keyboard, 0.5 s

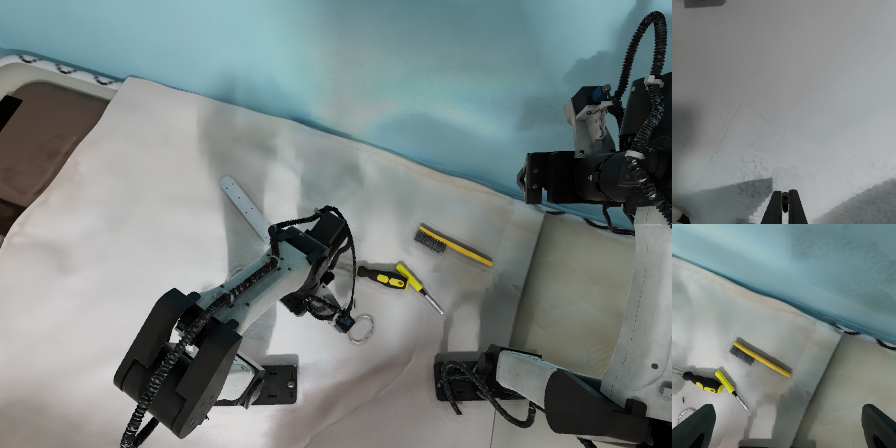R 319 549 286, -3 89 45, 100 2 3, 94. L -66 836 169, -4 100 -7, -66 -8 -75, 5. Camera 867, 0 93 36, 100 1 0

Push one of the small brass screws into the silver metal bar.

L> d65 r8 w72 i2 q32 l1 x5
